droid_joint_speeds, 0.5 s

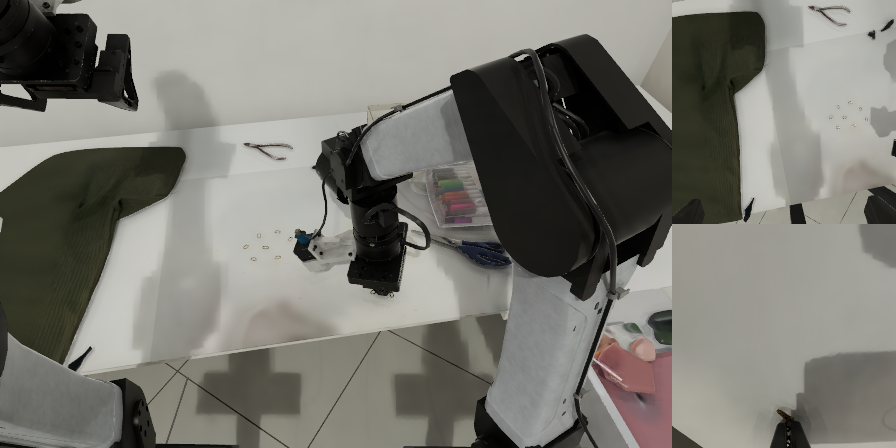R joints 29 101 59 -51 6 -48, 253 -81 14, 0 -13 -99, 97 -23 3, 4. L joints 13 77 98 -83 7 12, 279 243 305, 48 -1 -88, -1 -100 0, 95. Camera -130 -22 560, 68 1 -73, 1 -100 -1

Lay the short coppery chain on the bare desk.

[-0.03, -0.03, -0.03, 0.03, -0.05, -0.58, 0.98, 0.00, 0.00, 0.00, 0.00, 0.00, 0.00, 0.00]
